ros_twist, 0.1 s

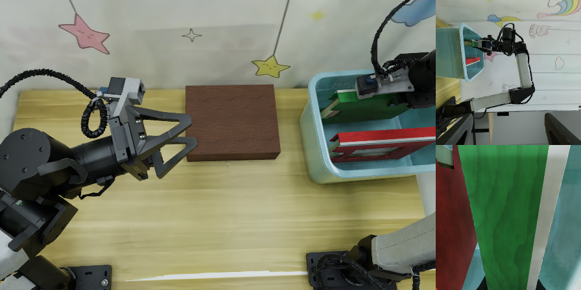R 335 -391 159, 9 4 -100, 99 6 9, 26. L 211 29 315, 26 -96 5, 1 6 100, 80. Camera 57 6 721, 32 -5 -95, -5 -100 3

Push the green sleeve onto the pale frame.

right_twist: {linear: {x: -0.012, y: 0.003, z: -0.026}, angular: {x: 0.01, y: 0.04, z: 0.04}}
right_gripper: {position: 0.000}
left_twist: {linear: {x: -0.001, y: 0.000, z: -0.004}, angular: {x: 0.01, y: 0.03, z: 0.00}}
left_gripper: {position: 0.080}
